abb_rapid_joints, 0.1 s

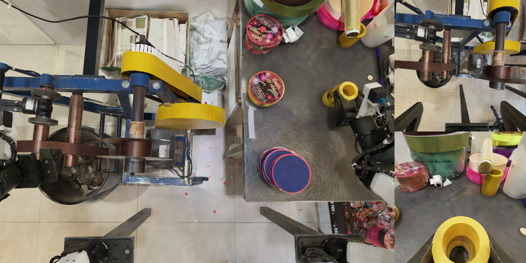R joints -10 97 37 41 -20 -6, 451 -373 84, 94 18 -30, 18 -98 -2, 52. L joints 13 78 97 -85 7 10, 272 395 253, 43 -2 -90, 3 -100 3, 94. Camera 233 53 843, 14 0 -99, -1 -100 0
T_ROB_R: MoveAbsJ [-10.1,96.9,37.4,40.7,-19.6,-5.6], vmax, fine, tool0;
T_ROB_R: g_MoveTo 51.8;
T_ROB_L: MoveAbsJ [13.3,77.6,97.0,-84.6,6.7,10.1], vmax, fine, tool0;
T_ROB_L: g_MoveTo 94.0;

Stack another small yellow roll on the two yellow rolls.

T_ROB_R: MoveAbsJ [-10.1,96.8,37.1,42.8,-20.6,-5.5], vmax, fine, tool0;
T_ROB_R: g_MoveTo 45.2;
